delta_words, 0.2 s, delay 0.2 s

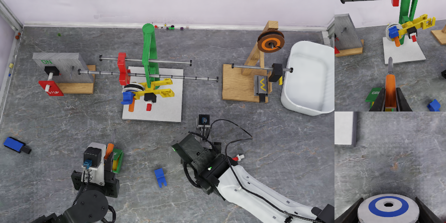R 94 784 162, 3 87 49, 100 -1 -4, 63. L -149 648 111, 17 45 88, 98 0 -19, 14. Camera 817, 0 94 33, 100 0 0

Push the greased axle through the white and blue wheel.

R right 4 up 35 near 7 tipaway 3 ccw 2 tipleft 19 close 6 L right 85 up 43 away 29 tipaway 6 ccw 6 tipright 5 close 14
